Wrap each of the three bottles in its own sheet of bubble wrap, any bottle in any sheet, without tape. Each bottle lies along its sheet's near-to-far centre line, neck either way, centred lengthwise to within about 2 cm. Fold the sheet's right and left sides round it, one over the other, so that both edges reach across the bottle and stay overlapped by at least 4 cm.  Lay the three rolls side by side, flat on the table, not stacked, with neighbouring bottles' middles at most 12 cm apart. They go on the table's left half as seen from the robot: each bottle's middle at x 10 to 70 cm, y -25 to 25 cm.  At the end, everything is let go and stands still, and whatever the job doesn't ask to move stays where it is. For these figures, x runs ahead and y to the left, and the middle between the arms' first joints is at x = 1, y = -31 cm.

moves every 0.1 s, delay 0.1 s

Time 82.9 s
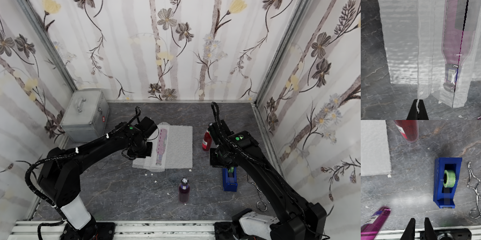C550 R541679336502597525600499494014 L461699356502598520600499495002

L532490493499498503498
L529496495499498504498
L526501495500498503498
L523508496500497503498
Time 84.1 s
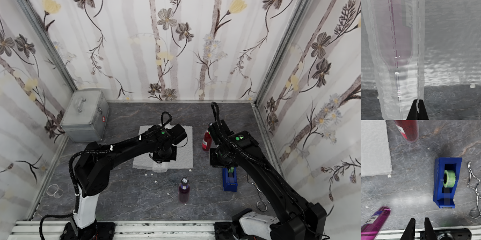C550 R541679336502597525600499494014 L485705354499598520600502496002

L500507499
L498510498
L499512498
L499511498
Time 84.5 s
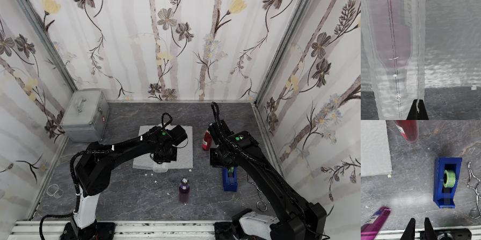C550 R541679336502597525600499494014 L485707354499598519600502496002

L499507498
L498505498
L498503498
L498503498
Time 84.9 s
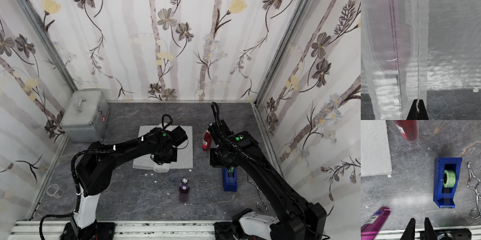C550 R541679336502597525600499494014 L485708354499598519600502496002

L497503498
L497503498
L497503498
L497503498
L497503498
L497502498
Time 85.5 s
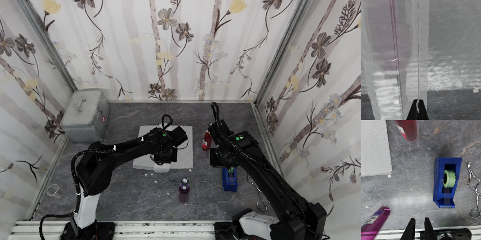C550 R541679336502597525600499494014 L486709354500598520600501496002

L496501498
L496501498
L495500498
L495500498
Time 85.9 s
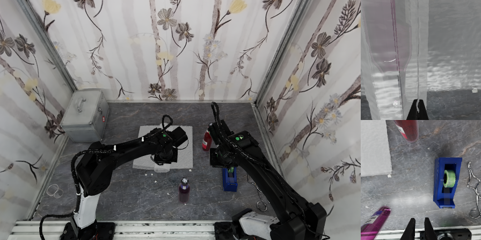C550 R541679336502597525600499494014 L486709354500598520600500496002

L495500498
L495500498
L495500498
L496500499
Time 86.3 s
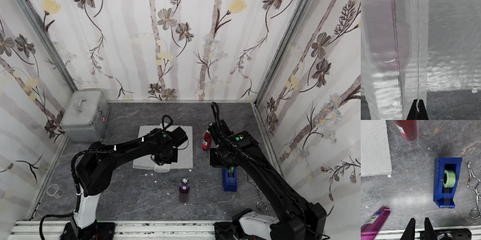C550 R541679336502597525600499494014 L486709354501598520600500496002

L496499499
L496499499
L500495498500501501514
L504491498500503501510
L505483498500502502507
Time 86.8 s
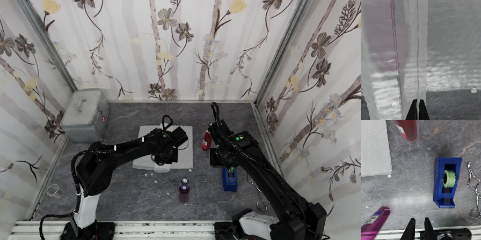C550 R541679336502597525600499494014 L487709354501598520600500495013

L504476499
L503469500
L500467500
L493471506
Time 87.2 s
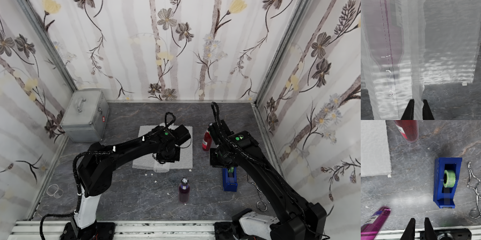C550 R541679336502597525600499494014 L489702353501598520600500494012

L488474511
L484483516
L483489520
L483494521
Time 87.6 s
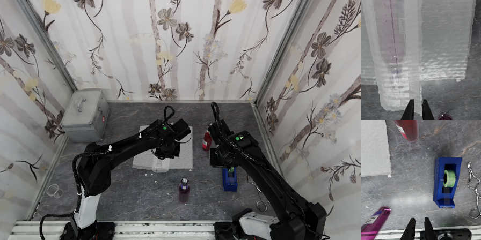C550 R541679336502597525600499494014 L488697356501598521600500494012

L487496518
L491495514
L493493513
L494493512
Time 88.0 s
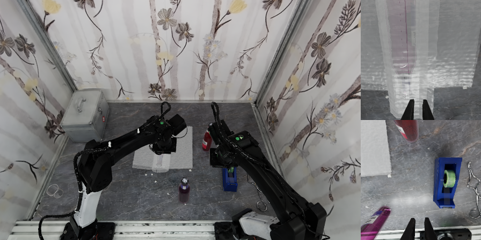C550 R541679336502597525600499494014 L484698361499598520600502495012

L493494512
L493494512
L494494511
L496494508
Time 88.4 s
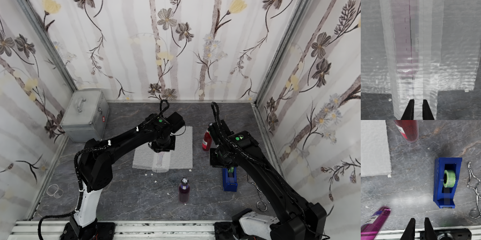C550 R541679336502597525600499494014 L483697364499598520600503495012

L497494505
L498494504
L498494503
L498494503
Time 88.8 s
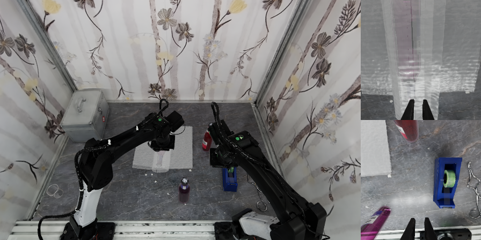C550 R541679336502597525600499494014 L482697364499598520600503494012

L498494504
L498494504
L498494504
L498494504
L499494504
L499495503
L499498501
hold
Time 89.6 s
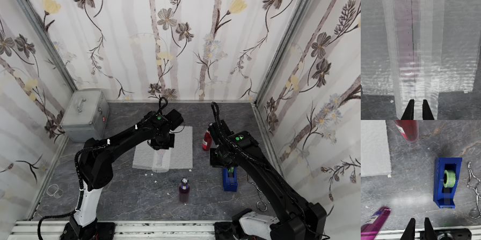C550 R541679336502597525600499494014 L482696365499598521600502494012

hold
hold
L495502514500500499540
L490505528502500499540
L489506533503499498540
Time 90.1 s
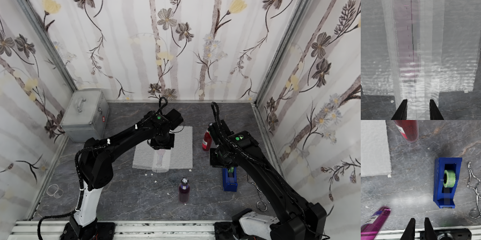C550 R541679336502597525600499494014 L481697367500598520600502494051

L491511531503500499540
L497514527503501498535
L503519519503502498516
L504524512502502498500
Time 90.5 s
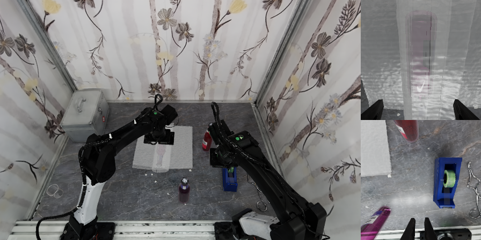C550 R541679336502597525600499494014 L477702375498598520600502496093

L505528507502501498500
L505530503
L505528503
L505522504
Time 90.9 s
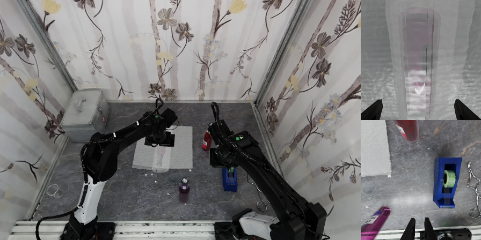C550 R541679336502597525600499494014 L477709376499598520600502495093

L506517504502501498500
L506514503
L505514502
L504514501
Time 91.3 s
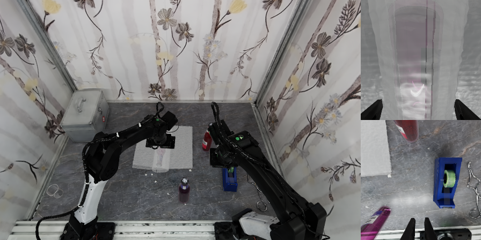C550 R541679336502597525600499494014 L478714377500598521600501495093

L503514500
L503514499
L502514499
L501512499
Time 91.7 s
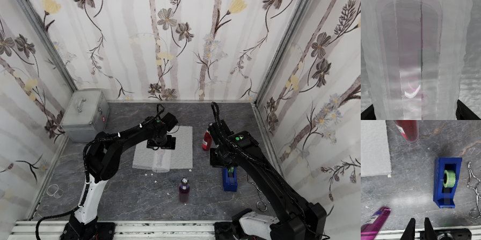C550 R541679336502597525600499494014 L479716377502598521600499494093

L500510499
L499509499
L498508499
L498507499
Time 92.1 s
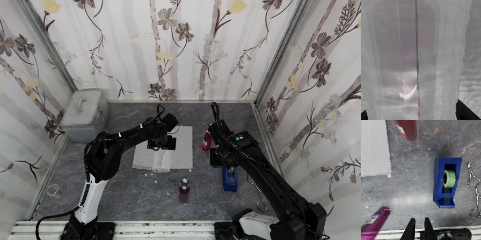C550 R541679336502597525600499494014 L479717377502598521600499494093

L498507499
L498507499
L498507499
L498507499
L498507499
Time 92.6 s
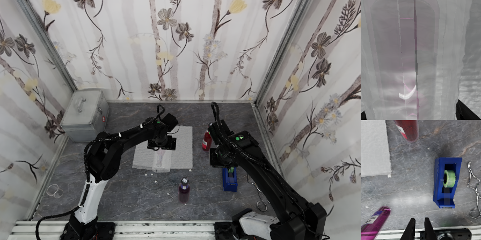C550 R541679336502597525600499494014 L480717377503598521600499494093

L497505499
L497502499
L497500500
L497500500
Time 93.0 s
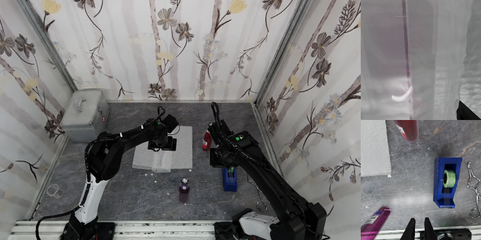C550 R541679336502597525600499494014 L480719377503598521600498494093

L497499500
L497500500
L497499500
L497499500
L497499500
L497499500
L497499500
L497499500
L497499500
L497499500
L497499500
L493497500501498503460
L490494499502498503460
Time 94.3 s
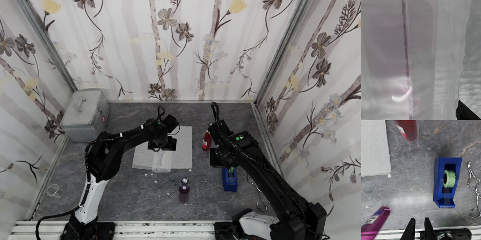C550 R541679336502597525600499494014 L479718377502597523600500494079

L491496499501498502462
L494499497499499501477
L496500496499499501483
L496500496499499501483
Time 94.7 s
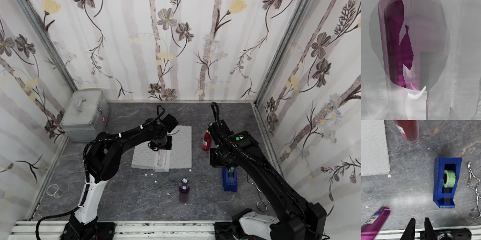C550 R541679336502597525600499494014 L478717378500597525600501495057

L496500496499499501483
L496500496
L496500496
L496500496
L499477501501500499490
L501454505504500496490
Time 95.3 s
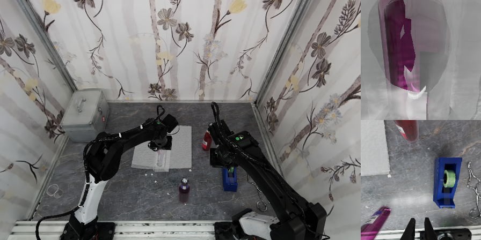C550 R541679336502597525600499494014 L478717378500597525600502495057

L496437506506500495490
L492422507508500493490
L495426510510500492490
L486429509511499491490
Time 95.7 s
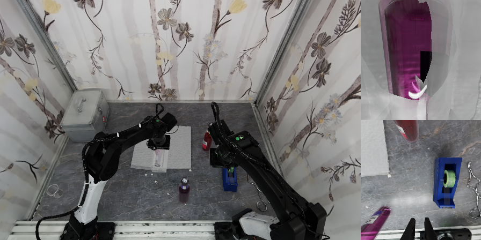C550 R541679336502597525600499494014 L473712375495598519600506496055

L480436508513500490490
L472443503512500490490
L466453501511500491490
L467459505512501491490
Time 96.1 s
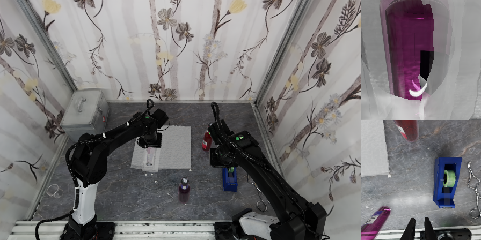C550 R541679336502597525600499494014 L464706373494598520600506498055

L470464507513502490490
L486464511514502489490
L487463512515503489490
L486462512515503488490
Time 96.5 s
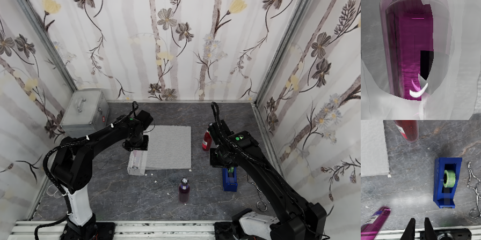C550 R541679336502597525600499494014 L449706369492598519600508500055

L478463509515503489490
L483463512514502490490
L483464513515502490490
L483466512515503490490
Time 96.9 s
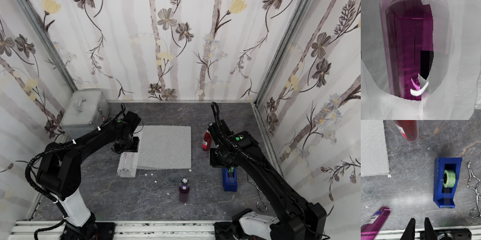C550 R541679336502597525600499494014 L439705366493598520600507501055

L476468507514503491490
L483467510514503492490
L483466512515503492490
L482467512515504492490
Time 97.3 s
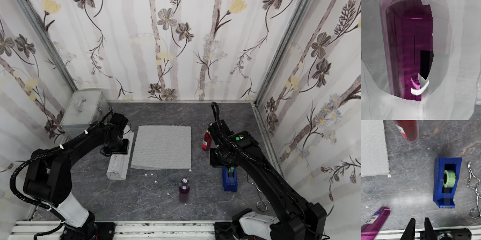C550 R541679336502597525600499494014 L428704363494598520600506502055

L475469509515504493490
L481469512515503494490
L481470513515503494490
L480471513515504494490
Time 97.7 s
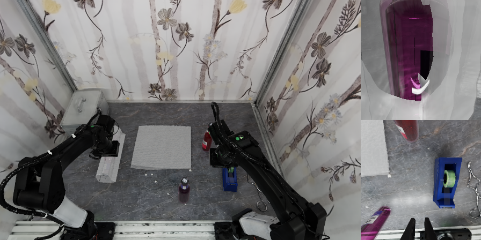C550 R541679336502597525600499494014 L417704359494598519600505503055

L473472510515504495490
L479471513515504496490
L480476513515505496490
L479482513515506496490
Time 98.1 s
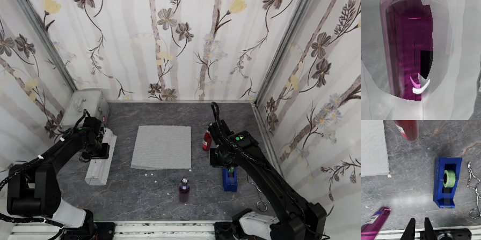C550 R541679336502597525600499494014 L407704356494598519600505504055

L474487511514505496490
L475496513514504497490
L483504519516505497490
L491508524517506497490
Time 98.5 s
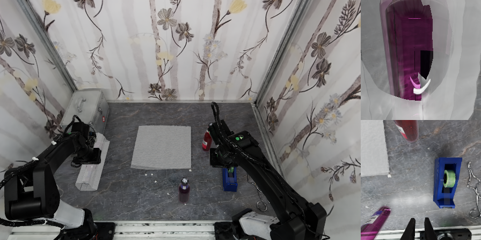C550 R541679336502597525600499494014 L396711350495599516600505505055

L497499528517505497490
L500497533517504497490
L502499532516504497490
L503501529514503497490
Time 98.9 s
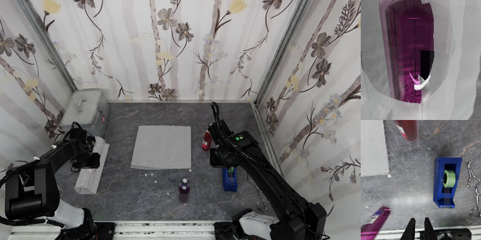C550 R541679336502597525600499494014 L395716351496598520600504502055

L503501523510502497490
L504501518507502496490
L505502514505502496490
L505502511504502496490
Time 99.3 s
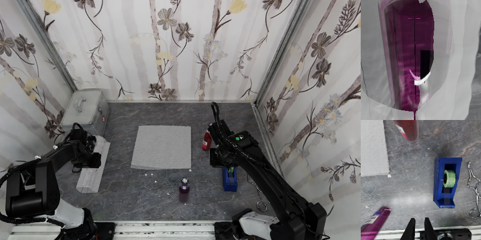C550 R541679336502597525600499494014 L395717353497597522600503502055

L505503508503502497490
L506504505502502497490
L506504502501502496490
L506505499500502496490
L506506499500502496490
L507505499500502496490
L507505499500502496490
L506505499500502496490
L506505499500502496490
L507505499500502496490
L507505499500502496490
L507505499500502496490
L506505499500502496490
L507503498500502497514
L507501497500502497513
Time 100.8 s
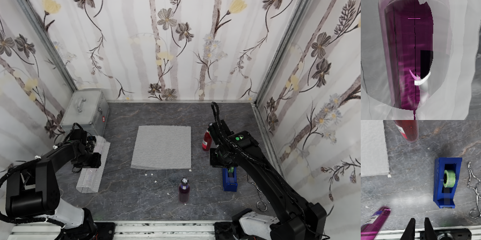C550 R541679336502597525600499494014 L395717353497597522600503502056

L507494498500502497510
L506482503502502497500
L505464506503502497500
L505446509505502497500
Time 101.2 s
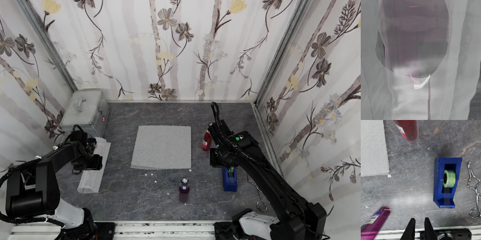C550 R541679336502597525600499494014 L395718349497598518600502502066

L505433512507502497500
L506429510507502497500
L521443501500499493500
L535458494494497490500
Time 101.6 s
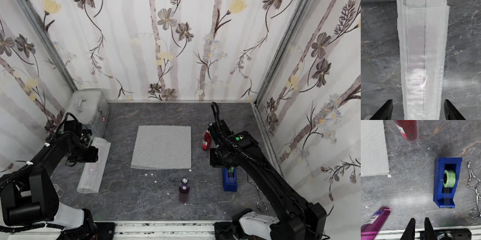C550 R541679336502597525600499494014 L394700353496598521600504503066

L536473491493497489500
L540486488490494489500
L544495487487491488500
L542497490489491488500
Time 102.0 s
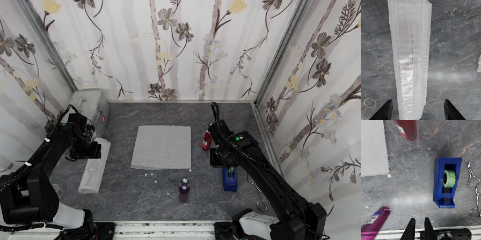C550 R541679336502597525600499494014 L404695349500600509600500505066

L546496491489490488500
L547494490488488488500
L544492492489488489500
L548492491488488488500
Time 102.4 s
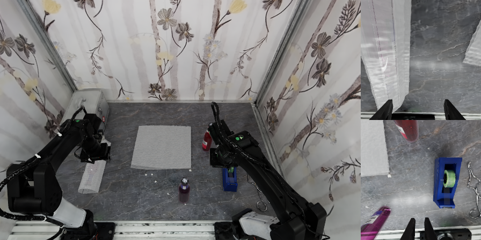C550 R541679336502597525600499494014 L416697346504600495599496512066

L550492490487486488500
L547491491488487488500
L550491491487487487500
L552490490486486487500
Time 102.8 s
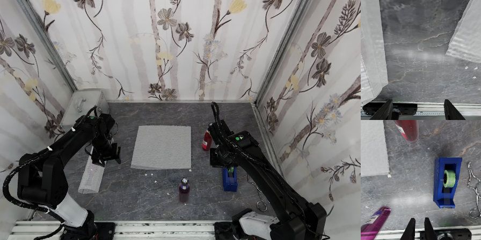C550 R541679336502597525600499494014 L426698343509598484598494520066

L550490492487487487500
L553490490486487487500
L554489488485486487500
L551488488485487487500
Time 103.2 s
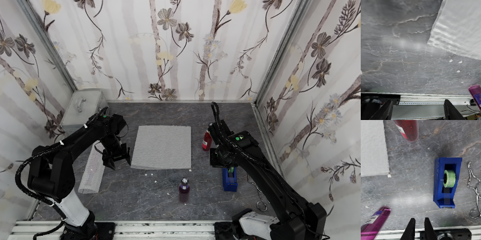C550 R541679336502597525600499494014 L440698340518594472595491532066

L552488487484487488500
L553487486482487488500
L550487487483488489500
L552486486482487489500
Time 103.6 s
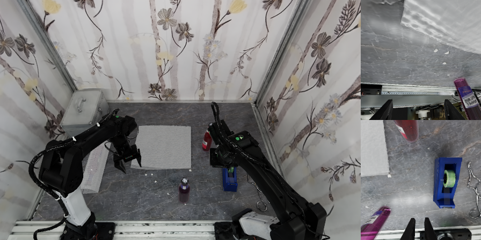C550 R541679336502597525600499494014 L453699337526588461591491540066

L553484486481486489500
L550483488483486489500
L552482488482486488500
L554481488481486488500
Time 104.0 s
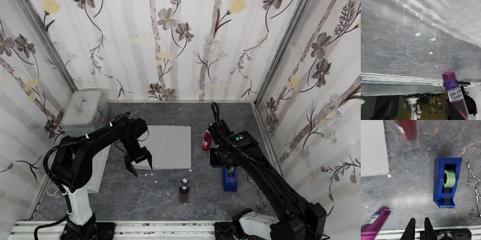C550 R541679336502597525600499494014 L463699334532582453587493548066

L552481492482487488500
L554480491481487488500
L553480491481487488500
L551479492482487488500
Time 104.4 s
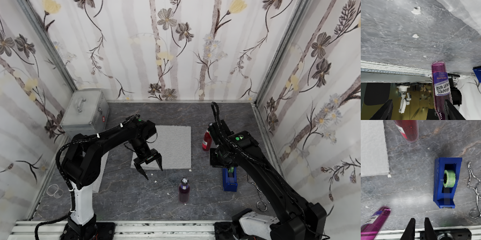C550 R541679336502597525600499494014 L476698331541573445582497557066

L540481495486490489500
L534484495488491490500
L530488495490493491500
L529490494491494492500
